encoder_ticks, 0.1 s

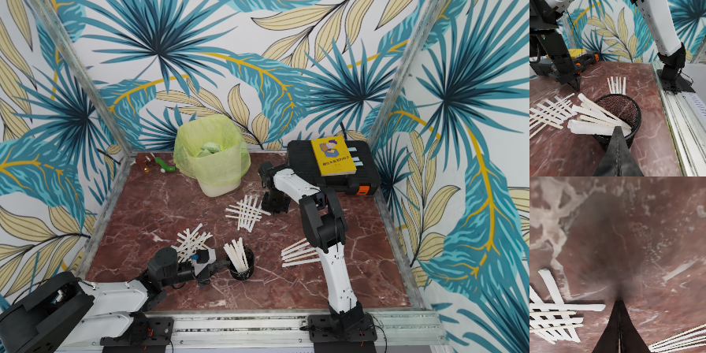R joints 25 130 104 -64 0 43, 392 -122 13, -3 -1 -100, -31 -95 2, 0. L joints -40 72 4 55 34 11, 165 45 106, 25 -94 -21, -97 -25 -3, 0. Camera -95 -62 877, 62 -2 -79, -2 -100 1
2334,3525,3229,1316,2049,2541,0,1597,2867,2092,2670,2431,2168,0

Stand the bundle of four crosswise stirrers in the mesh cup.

2357,3551,3269,1313,2053,2559,0,1598,2869,2089,2638,2429,2174,0
